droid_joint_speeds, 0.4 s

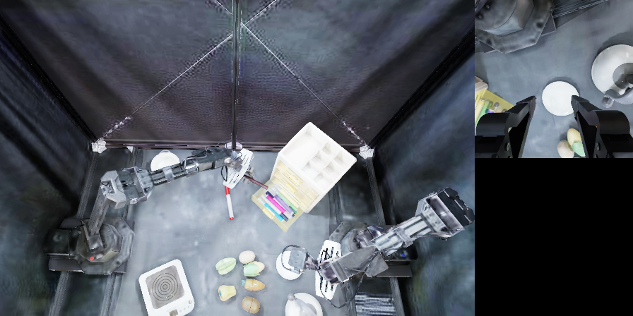R joints 26 -23 32 -3 89 43, -82 -284 193, 11 -10 -99, -96 26 -13, 42. L joints 29 32 -17 -13 53 -115, 242 -67 112, 2 -42 -91, -85 47 -23, 11. Camera -171 4 1134, 44 -2 -90, 2 -100 3

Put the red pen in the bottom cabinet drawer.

[0.00, 0.00, 0.00, 0.00, 0.00, 0.00, 0.32, -0.31, 0.05, -0.08, 0.28, -0.23, -0.08, 1.00]
